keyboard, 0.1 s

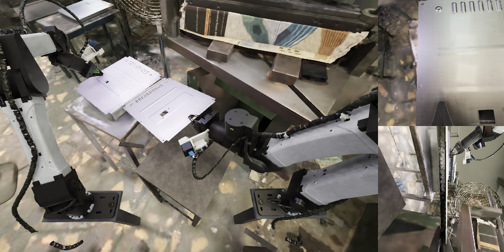R 13 434 324, -70 24 67, -20 -97 15, 2. L -403 496 623, 37 80 47, 76 3 -65, 0. Camera 561, 1 83 56, 100 -1 0

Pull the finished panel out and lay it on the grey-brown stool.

R> d5 s4 e2 x2 L> r7 w3
